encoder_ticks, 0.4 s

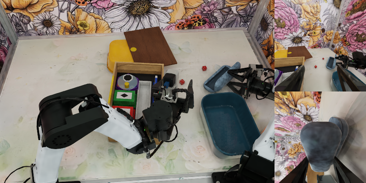R joints -33 119 49 19 -76 39, 391 -360 59, 65 74 -20, -11 -16 -98, 61. L joints -73 112 51 69 -49 -4, 259 -113 211, 91 -40 8, -41 -90 17, 77. Camera -240 47 813, 61 -4 -79, -6 -100 0
1677,3400,2602,2268,1181,2487,61,1214,3327,2631,2829,1488,2002,77

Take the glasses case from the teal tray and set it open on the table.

1674,3414,2585,2274,1168,2497,20,1214,3327,2631,2829,1488,2002,78
